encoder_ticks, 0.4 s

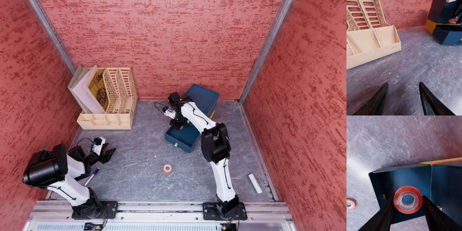R joints 26 126 114 -66 2 -27, 431 -92 118, 22 6 -97, 79 -60 15, 53. L joints 26 98 14 48 52 29, 314 307 54, 79 -50 -36, -53 -85 2, 59. Camera -124 -67 881, 64 1 -77, 1 -100 0
2348,3476,3348,1299,2072,1744,53,2338,3159,2202,2599,2643,2378,59

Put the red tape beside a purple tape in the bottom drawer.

2347,3537,3344,1297,2070,1730,40,2338,3159,2202,2599,2643,2378,60
